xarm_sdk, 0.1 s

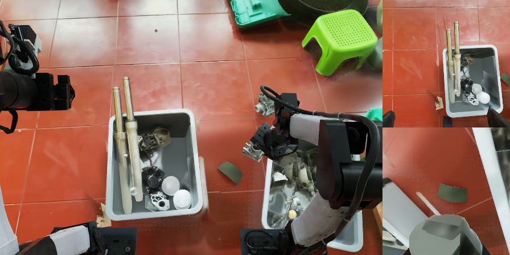R 305 -213 211, 13 22 -97, -59 -77 -26, 47. L 278 296 561, 49 -1 -87, 2 -100 2, 92. Camera -26 4 1056, 43 0 -90, 1 -100 1
right.set_servo_cartesian([305.5, -213.0, 211.0, -165.1, 1.6, -36.8])
right.set_gripper_position(433)
left.set_servo_cartesian([278.2, 295.8, 561.3, 178.6, -29.4, 2.0])
left.set_gripper_position(850)

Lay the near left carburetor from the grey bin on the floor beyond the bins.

right.set_servo_cartesian([354.7, -192.9, 219.8, -163.5, -0.3, -45.3])
right.set_gripper_position(11)
left.set_servo_cartesian([278.4, 295.8, 561.5, 178.6, -29.5, 2.0])
